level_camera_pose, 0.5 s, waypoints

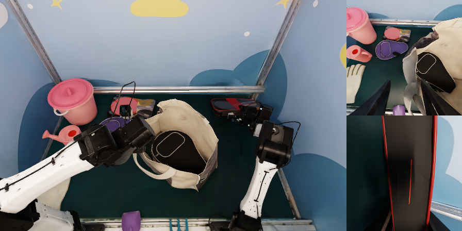R 385 813 707, -24 39 89, -1 -92 40, 41. L -140 573 371, -2 70 71, 100 -1 4, 62. Camera 879, 1 77 63, 100 -1 0
R596703427476539589499408540041 L465643343498570571600499504062

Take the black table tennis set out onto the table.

R591705434470537588501408539030 L465637346496561579599494509061
